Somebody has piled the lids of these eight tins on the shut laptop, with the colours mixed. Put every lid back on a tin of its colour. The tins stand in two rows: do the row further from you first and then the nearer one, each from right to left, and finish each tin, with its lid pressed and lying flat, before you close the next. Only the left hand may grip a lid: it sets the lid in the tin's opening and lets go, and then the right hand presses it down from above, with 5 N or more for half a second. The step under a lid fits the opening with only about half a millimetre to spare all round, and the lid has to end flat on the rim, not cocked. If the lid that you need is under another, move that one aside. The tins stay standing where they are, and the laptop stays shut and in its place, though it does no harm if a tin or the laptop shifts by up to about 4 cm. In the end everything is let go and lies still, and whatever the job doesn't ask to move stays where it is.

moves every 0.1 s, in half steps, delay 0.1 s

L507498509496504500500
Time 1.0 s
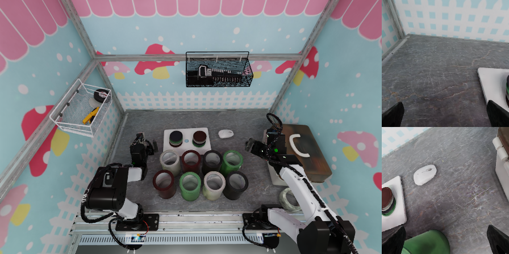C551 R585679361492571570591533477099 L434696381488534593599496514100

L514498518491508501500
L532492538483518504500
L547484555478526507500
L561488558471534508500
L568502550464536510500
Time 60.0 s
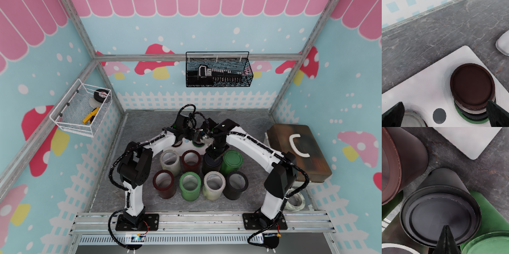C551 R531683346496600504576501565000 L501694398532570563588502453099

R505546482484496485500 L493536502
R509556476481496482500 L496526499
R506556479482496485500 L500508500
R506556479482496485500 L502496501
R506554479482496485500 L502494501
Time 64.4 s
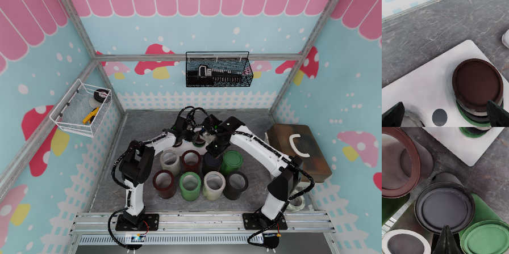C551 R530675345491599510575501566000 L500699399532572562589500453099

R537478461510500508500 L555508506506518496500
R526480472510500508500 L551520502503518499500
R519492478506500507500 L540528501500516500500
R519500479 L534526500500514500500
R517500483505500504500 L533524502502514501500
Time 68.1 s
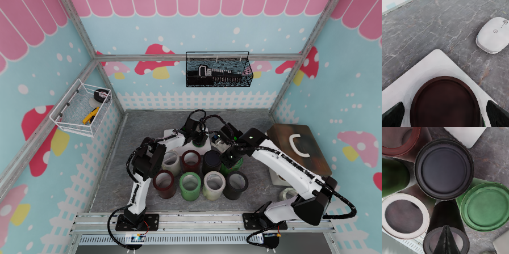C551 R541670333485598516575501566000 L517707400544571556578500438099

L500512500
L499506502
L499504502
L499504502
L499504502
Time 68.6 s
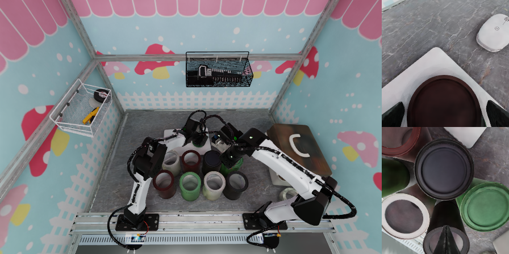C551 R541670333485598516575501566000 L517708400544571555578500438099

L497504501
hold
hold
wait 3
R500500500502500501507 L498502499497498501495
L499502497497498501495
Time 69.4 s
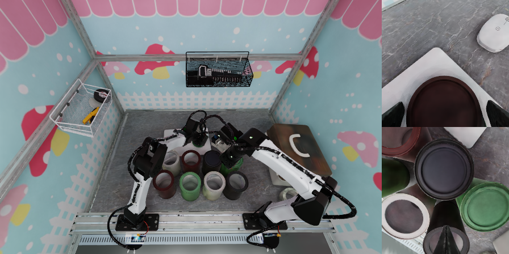C551 R541670333485598516575501566000 L517708400543571555579500438098

L500502500498500499494
R497496503 L501504498500500500494
R497496503 L501502498500500500494
R497498503 L501502498500500500494
R497498501 L501502498500500500494
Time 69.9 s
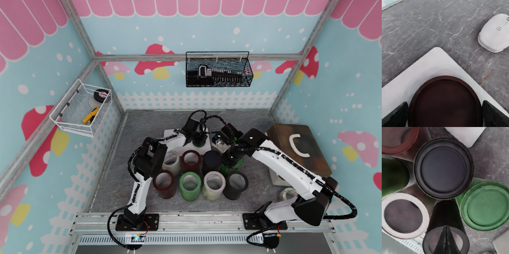C551 R541671333485598516575500566000 L517708400543572555579500439088

L501502498500500500495
L501502498500500500495
R506492496498500499500 L501492498500500500507
R512486492 L501482498
R524494483495502496500 L497460492
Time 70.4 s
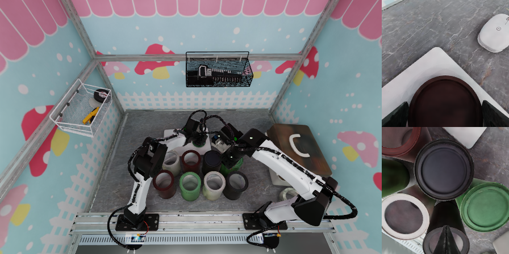C551 R541670333485597516575500566000 L517708400543572555579500439088

R534502474493504495500 L494436487499502502500
R533510476493504495500 L487416472
R530520477491504495500 L482394459499502502500
R522518487491504495500 L479380449502502501500
R516514493493504495500 L475380443502502501500
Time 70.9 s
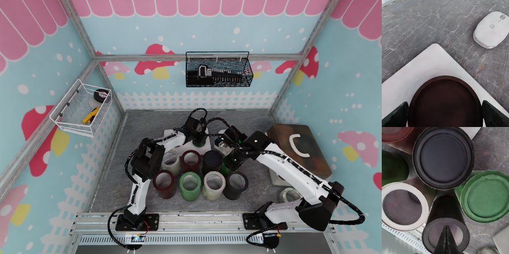C551 R544671330486598515575500566000 L516702396541575552579500438088

R510508495495502496500 L471396437499502502500
R510506495495502496500 L467412431496502505500
R510506497495502496500 L464426426493502506500
R508506495495502496500 L463430423493502506500
R508506497494502498500 L461434418493502506500
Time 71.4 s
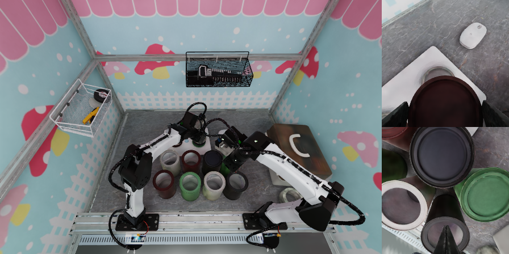C551 R545671329487598515575500566000 L514686388542575552578500437088

R505506498 L457436417493502506500
R503504499 L455446412493502506500
R501504498 L454454409493502508500
R498504499 L453470407493502508500
L453478405493502508500
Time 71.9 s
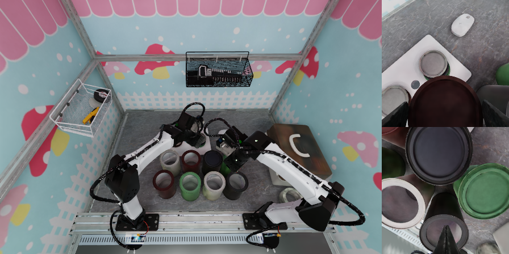C551 R546671329488598514576500565000 L508676374540578548576500435088

L453490405491502507500
L453492407493502506500
L455496412493500506500
L458498421496500505500
L464496437497500503500
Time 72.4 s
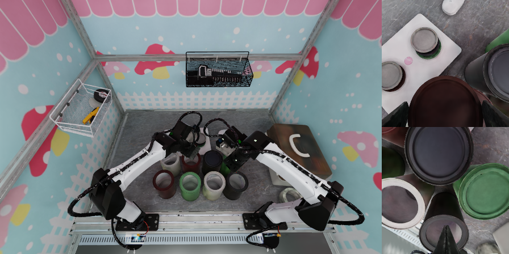C551 R546672329489598513576500565000 L501676356538583542574500433088

L468498449
L472498457497498503500
L475498460
L477496465
L476496467
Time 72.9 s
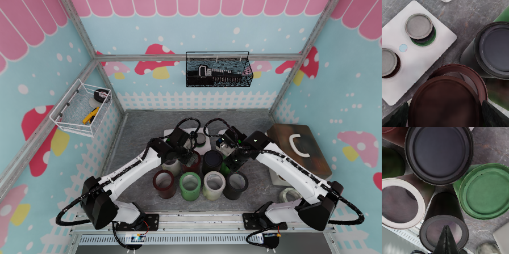C551 R546672329488598513576500565000 L498677347536584539574500433088

L479494472
L482494476500500500500
L482494476
L480496473
L482496476
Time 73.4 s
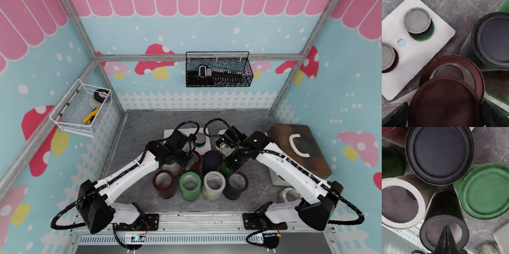C551 R546672329488598513576501565000 L497677344536585539574500433088

L483492483
L487492490
L487492490
L487492490
L487492490
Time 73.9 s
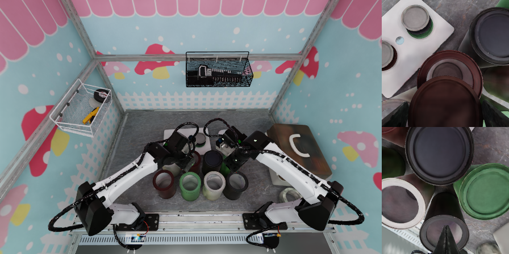C551 R546672329488598513576501565000 L496678342536585538574500432088

L490492492
L493496495
L496500499
L498504499
hold
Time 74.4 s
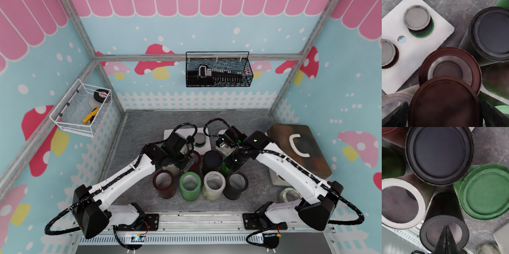C551 R546672329488598513576501565000 L495677341536585539574500433088

hold
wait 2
L507498505499500502509
L512498509
L522498515499502502500
L536496523
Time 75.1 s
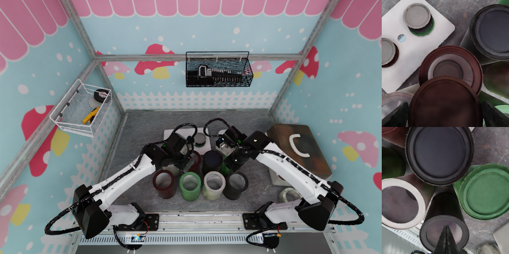C551 R546672329488598513576501565000 L495677341535585539574500433088

L541492527500504500500
L539490526
L534490524
L530492522
L528494522500502500500
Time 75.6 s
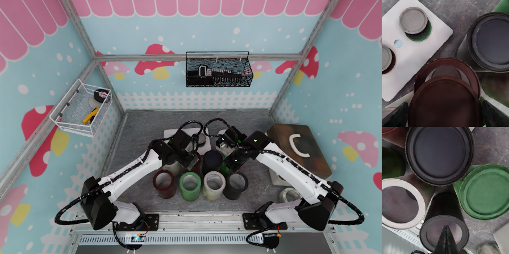C551 R546672329488598513576501565000 L499678344534586537573500432088

L524494520
L519498516
L515502512
L513506510499502502500
L513508510
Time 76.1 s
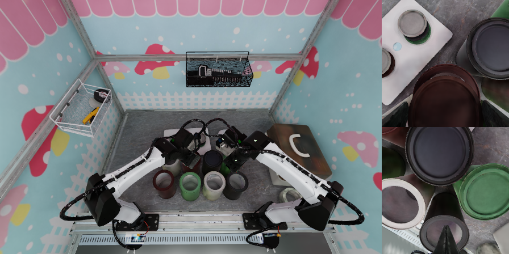C551 R546672329488598513576501565000 L501678346534587537573500432088

L513506510
L512502509
L512500509
L512500509
L512500509
L512500509
L512498509
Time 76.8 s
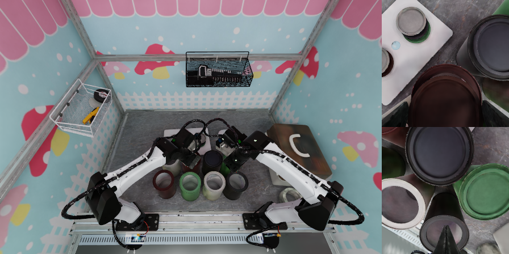C551 R546672329488598513576501565000 L501679346533587536573500432088

L510494508
L508490507
L505492504
hold
hold
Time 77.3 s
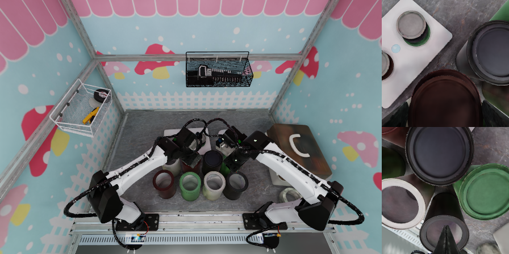C551 R546672329488598513576501565000 L503679347534587536573500431088

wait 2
L498506499
L500510500497500503500
L500514500
L500518500494500504500
L499516497
L499514497497500503500
L499514497497500503500
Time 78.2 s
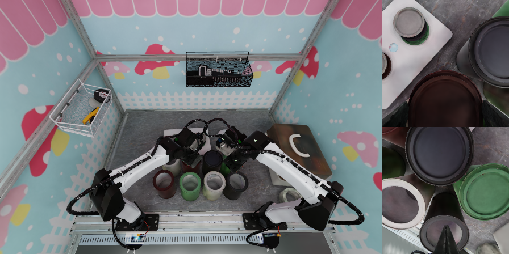C551 R546672329488598513576501565000 L503681348532588535573501431088

L498516499494500504500
L498514499
L497514497
L494514493
L492514493
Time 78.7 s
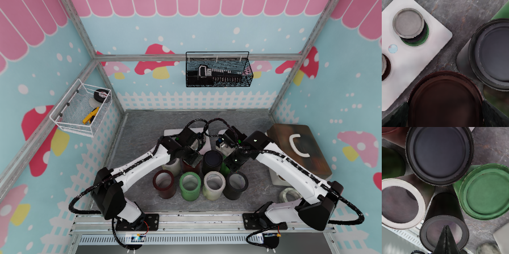C551 R546672329488598513576501565000 L504681348532588535572501431088

L492514493
L492514493
L492514493
L492514493
L494514493
L494512493
L494512493
L494510493
L494508493
L495508496
L495508496
L497506497
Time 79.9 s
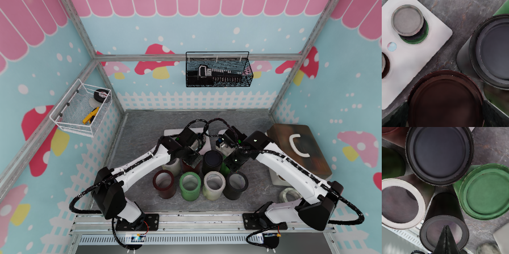C551 R546672329488598513576501565000 L504682348531589534572501431088

L497504497
hold
hold
L502496501
L503496503
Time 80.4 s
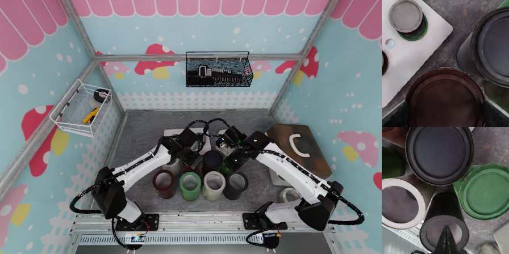C551 R546672329488598513576501565000 L503683347530590532572501431088

L503494503
L503494503
L503494503
L503494503
R500500500500500500490 L503494503503500497514
L503494503503500497512
L503492503503500497507
L503488503
L503470503509500493500
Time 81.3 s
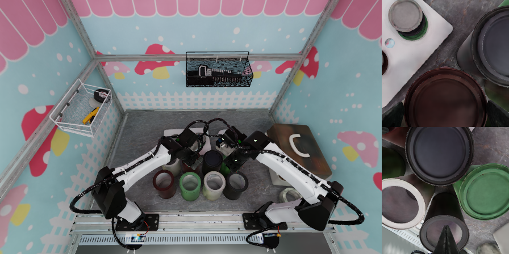C551 R546672329488598513576501565000 L503683347530590532572501431099

L503454503513500490500
L503426503517500485500
L504400506518500481500
L504410506517500483500
L506430507514500486500
L502458501509500493500
L502470501507500494500
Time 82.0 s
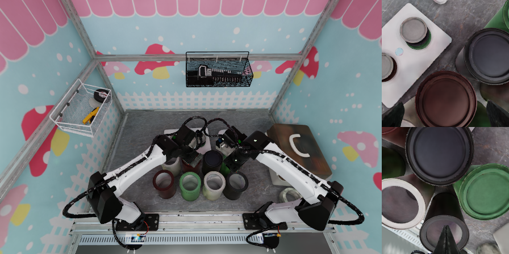C551 R546672329488598513576501565000 L503675347535586537572501431099

L501470503507500494500
L503470503507500494500
L504466519510498491500
L504464534513496490500
L498472555513492490500
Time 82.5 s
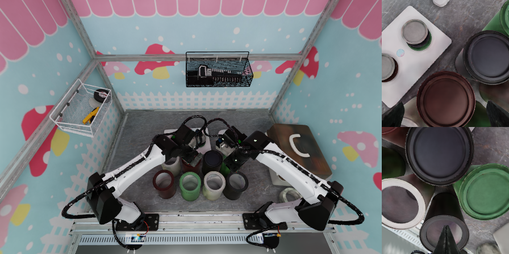C551 R546672329488598513576501565000 L503672348536585539572501431099

L490478575513488490500
L484484590512486492500
L485494593509486493500
L488502592507488494500
L489504590506488496500
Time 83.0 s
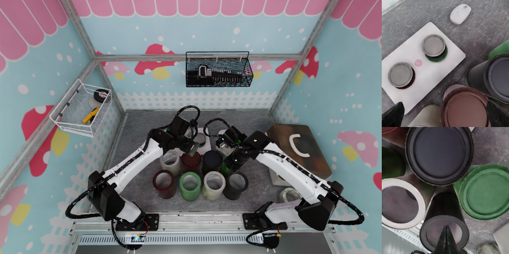C551 R546672329488598513576501565000 L499668361536580548579502438099

R490500505 L489500590507488494500
R477500508502498501500 L488500592508488495500
R450500519502494501500 L486500591507488494500
R426494529505490504500 L484502590507488494500
R411490536508490507500 L484504590507486494500
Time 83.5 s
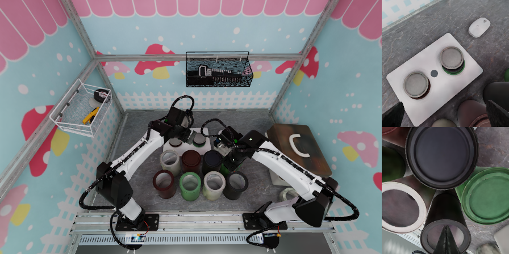C551 R543674330490599511575501567000 L495666376532578554584502447099

R410490538510490508500 L483506588506486496500
R411490536508490507500 L483504588506486496500
R408488537508490507500 L480504589506484496500
R408490537508490507500 L478502590507482494500
R410492534508490507500 L477500592507482494500
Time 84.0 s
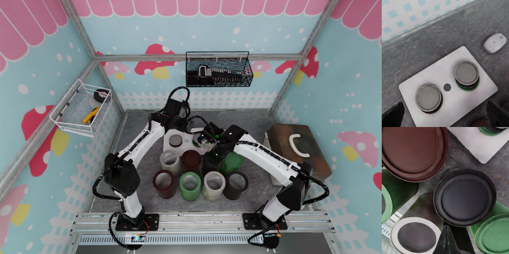C551 R526674337486598512569501573000 L491665391529575560589502454099

R412494532507490505500 L480502595509482493500
R412494532507490505500 L482502596512482492500
R416506529504490501500 L482522585509484493500
R424520524501490498500 L483540577507486494500
R443530514498492495500 L483552556499490497500
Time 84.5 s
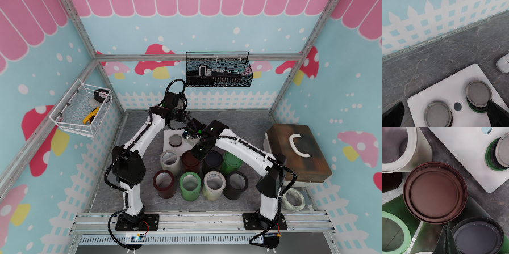C551 R508675345482597514564501577000 L488664405526570566592501462099

R458536507495492492500 L483556538496492500500
R476528501497494492500 L488542525496494500500
R484518498498496495500 L492526521
R491512495 L495522519
R493512495 L495522519
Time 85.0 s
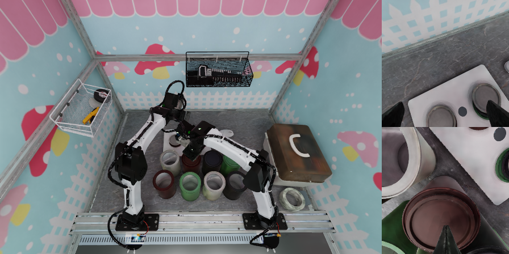C551 R502682347486598510563501578000 L486668409525572565593501464099

R502530488495496492500 L495522519
R512552481488496482500 L495522519
R523568475482496474500 L495520518
R533588465476496467500 L496512511
R529586469478496468500 L498500506
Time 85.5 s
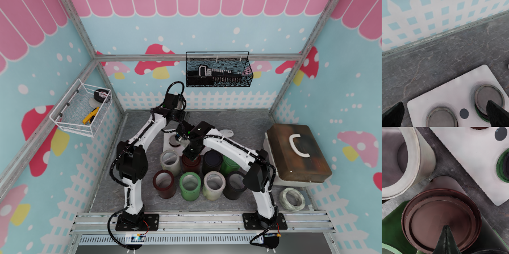C551 R501683347486599510562501578000 L486672410524573565594501465099

R529584469478496468500 L501494503
R529584469478496468500 L500496500
R529584469477496470500
R529584469477496470500
R529584469477496470500
R519562478485496477500
R508538486492496486500
R502518490495496492500
R496502494500496496500
R493490495501496498500
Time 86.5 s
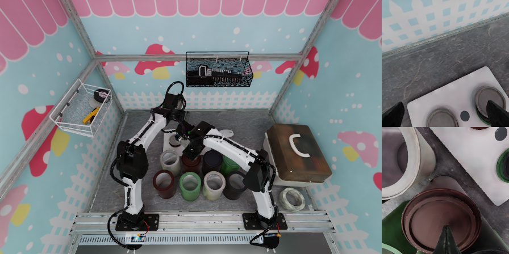C551 R501683347486599510562501578000 L486672411524572566594500466099

R493486497502496501500
R493476495503496503500
R493472495505496504500
R495468496505498504500
R496466494505498504500
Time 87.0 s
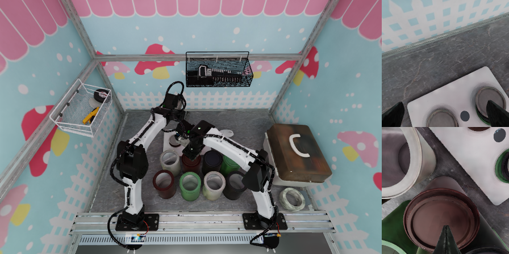C551 R501682347486598510562501578000 L486672411524572566594500466099

R496466494507498505500
R498466493506498507500
R498462493508498507500
R497458492507498509500
R497460492508498507500
R497462492508498507500
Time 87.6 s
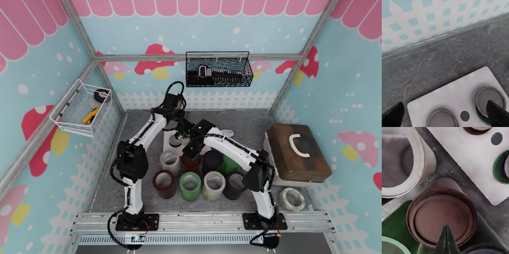C551 R501680348485598511562501578000 L486672411524572566594500466099

R496464494508498507500
R496464494508498507500
R497464492508498507500
R497464492508498507500
R498466495506498507500
R498478499504498506500
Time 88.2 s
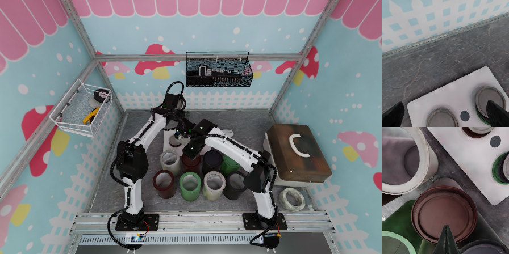C551 R501677347482598513561501579000 L486672411524572566594500466099

R499494502
hold
R499506502
R501506503
R502506501
R502506501
R502506501
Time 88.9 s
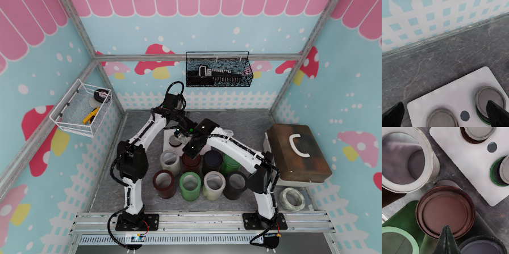C551 R500674347480597514561501579000 L486672411523572565594500466099

hold
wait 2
R511498494
R520494486
R536486473499500497500
R543476467
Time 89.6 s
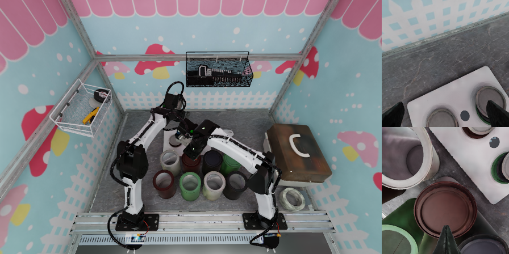C551 R501676346481597513561501579000 L486672411523572565594500466099

R539476470
R534482473
R528488479
R524496483
R518496486
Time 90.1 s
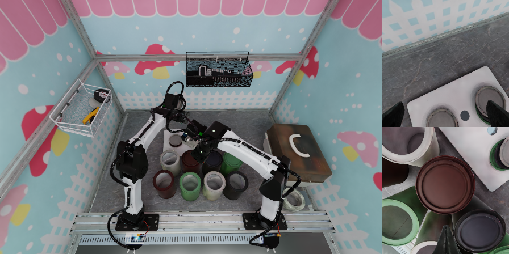C551 R510671339481597513561501580000 L486672411523572565594500466099

R515494489
R510494491
R512496492
R513496490
R514496491
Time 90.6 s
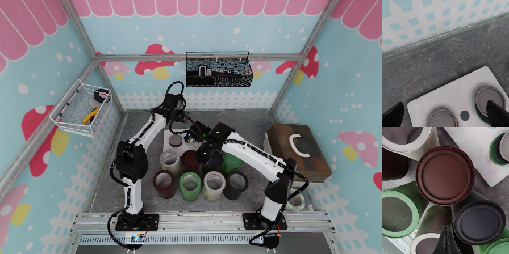C551 R513671337481597513561501580000 L486672411523572565594500466099

R509496493
R506498496
hold
hold
hold
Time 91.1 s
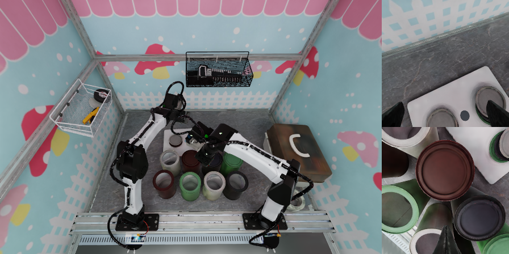C551 R514670336481597514561501580000 L486672411523572565594500466099

R487504499499498497500
R475508499
R448516497500492500500
R422528496498490499500
R411536498498488499500
R412536500500490500500
R431526501500494500500
